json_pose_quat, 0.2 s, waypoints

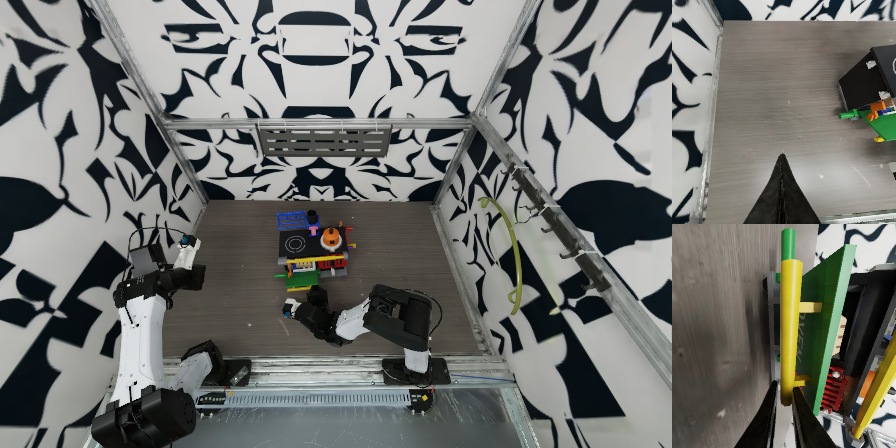R 253 14 65, 90 19 -39, 39 6 92, 15. L 240 354 210, 62 -6 -78, -10 -100 0, 0. Camera -129 -46 891, 63 -2 -77, -1 -100 1
{"right": {"position": [0.253, 0.014, 0.065], "rotation": [0.344, 0.532, 0.642, 0.432], "gripper": 0.015}, "left": {"position": [0.240, 0.354, 0.210], "rotation": [0.016, 0.942, -0.046, 0.332], "gripper": 0.000}}

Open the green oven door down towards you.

{"right": {"position": [0.248, 0.016, 0.059], "rotation": [0.353, 0.521, 0.639, 0.443]}, "left": {"rotation": [0.016, 0.942, -0.046, 0.331]}}
